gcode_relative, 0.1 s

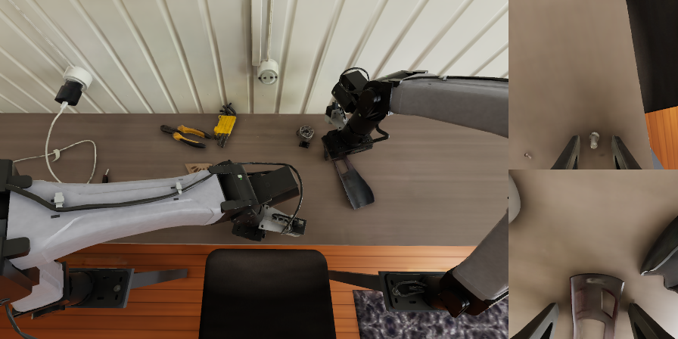R 350 -240 13, 1 1 -100, 28 -96 0, 68. L 147 -7 17, -5 -18 -98, -97 25 0, 32. Camera 57 1 551, 41 1 -91, 1 -100 0

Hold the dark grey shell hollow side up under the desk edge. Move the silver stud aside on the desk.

T1 G91 G1 X-0.3 Y0.0 Z0.1 A0.0 B0.0 C0.0 S68.0
T2 G91 G1 X0.0 Y0.0 Z0.0 A0.0 B0.0 C0.0 S30.4
